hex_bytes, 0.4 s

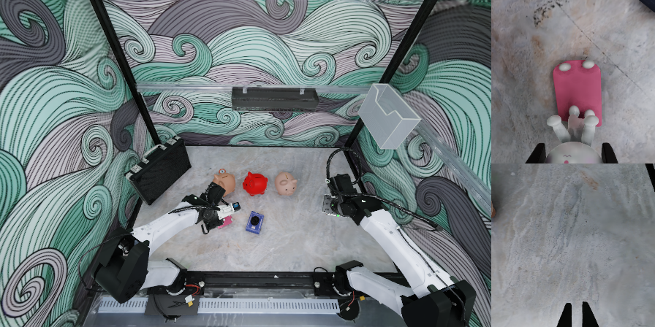R 360 695 393, 22 84 51, 96 -9 -26, 7. L -108 794 379, 12 94 32, 38 25 -89, 41. Camera 868, 1 75 66, 100 -2 0

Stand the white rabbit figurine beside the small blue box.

800800800800800800F047FB7FD806800800800FFF
